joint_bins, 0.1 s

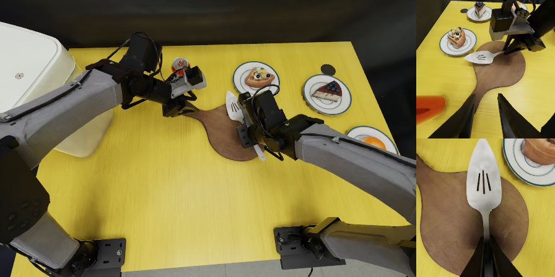R joints 27 91 52 -24 9 6, 328 -164 49, 44 6 -89, 31 -95 8, 11. L joints -26 116 90 -33 41 47, 388 4 125, 6 -75 -66, -100 -9 1, 40. Camera 94 -5 612, 35 -5 -93, -6 -100 3

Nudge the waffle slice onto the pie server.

130 128 127 129 129 130 0 128 128 128 128 128 128 110
